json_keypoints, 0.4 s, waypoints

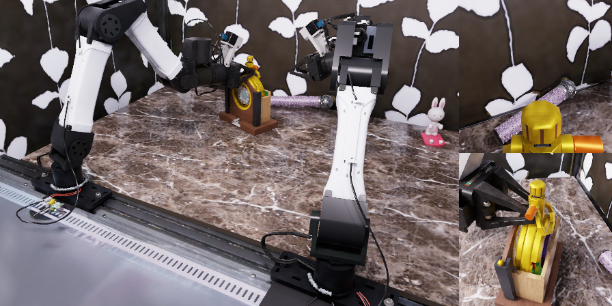R 524 -30 197, 11 94 -31, 99 -12 -1, 32. L 533 127 166, 91 -39 -12, -40 -92 -2, 23. Camera -500 -400 527, 76 44 -48, 49 -87 -1
{"right": {"points": [510.2, -142.7, 234.3, 497.9, -26.5, 196.7, 549.2, -32.7, 196.5]}, "left": {"points": [423.5, 174.1, 181.2, 524.5, 107.5, 166.1, 541.4, 146.5, 166.9]}}

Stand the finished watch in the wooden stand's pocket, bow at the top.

{"right": {"points": [510.2, -142.7, 234.3, 498.1, -26.5, 196.7, 549.0, -32.6, 196.4]}, "left": {"points": [423.4, 174.4, 180.0, 521.9, 102.5, 163.8, 543.5, 152.5, 164.6]}}
